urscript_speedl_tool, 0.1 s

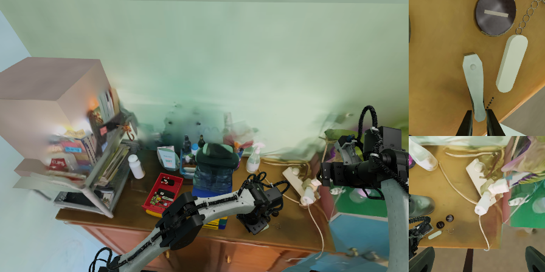R 414 530 336, 5 89 46, 100 -1 -8, 94. L 180 805 283, 9 100 -2, 54 -7 -84, 15. Camera 831, 0 71 70, 100 0 0

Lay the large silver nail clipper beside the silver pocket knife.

speedl(in_tool([0.000, 0.000, 0.000, 0.00, 0.00, 0.00]), a=5) # right
rq_move(0) # right
speedl(in_tool([-0.003, 0.004, 0.000, 0.00, 0.00, 0.00]), a=5) # left
rq_move(177) # left
